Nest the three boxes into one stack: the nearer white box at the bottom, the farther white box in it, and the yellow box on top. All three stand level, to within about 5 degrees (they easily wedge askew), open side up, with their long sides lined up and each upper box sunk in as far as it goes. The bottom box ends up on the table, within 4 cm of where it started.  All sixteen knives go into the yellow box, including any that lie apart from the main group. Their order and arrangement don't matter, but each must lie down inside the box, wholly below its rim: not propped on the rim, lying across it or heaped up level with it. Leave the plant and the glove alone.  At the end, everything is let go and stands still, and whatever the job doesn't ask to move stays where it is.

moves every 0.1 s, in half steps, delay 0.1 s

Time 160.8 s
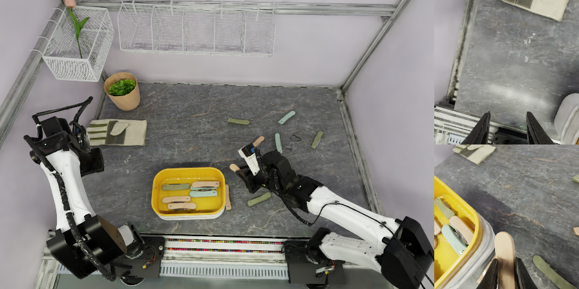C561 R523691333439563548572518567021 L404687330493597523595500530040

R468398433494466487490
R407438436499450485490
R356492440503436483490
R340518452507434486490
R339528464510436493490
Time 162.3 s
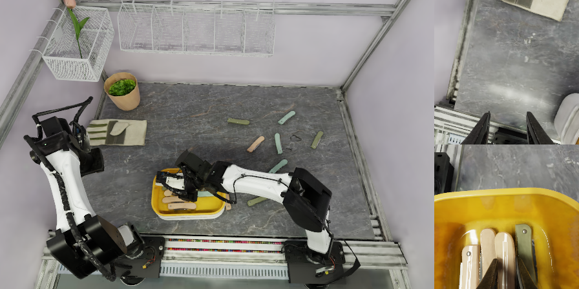C561 R464711319435576500501501600021 L404687330493597523595500530040

R482486484502490513490
R485488483498490510490
R487488482497492508490
R487488482497492508490
R490488483497492508490
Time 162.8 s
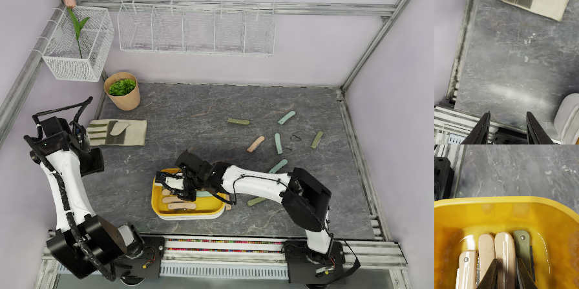C561 R463711319433575500500500600021 L404687330493597523595500530040

R490490483497492508490
R489490481496492506490
R490490483496492506490
R490488483496492506490
R490488483496492506490
R490488483498492505490
R490488483498492505490
R490474483498492505519
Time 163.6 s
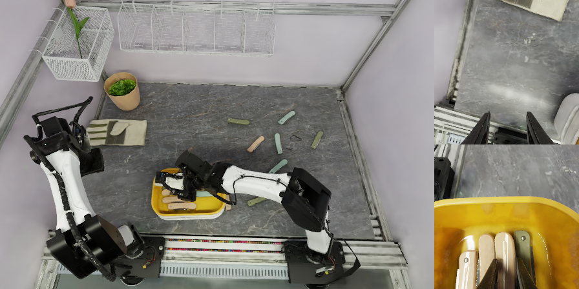C561 R463711319433574500500500600021 L404687330493597523595500530040

R490458483496492506519
R506420484498490501515
R522380485499490498500
R574372487503484488500
R628376490507478477500
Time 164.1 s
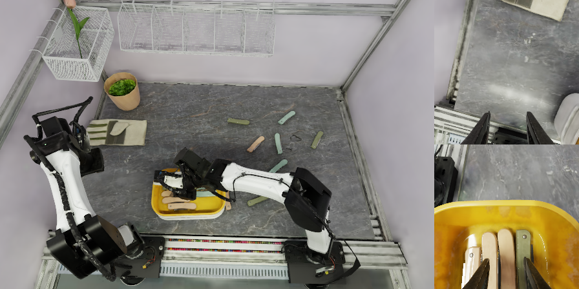C561 R465704318437578498497500600039 L404687330493597523595500530040

R675404490508474465500
R694434494507474459500
R702464488506472453500
R706484482506468448500
R709512478506468444500
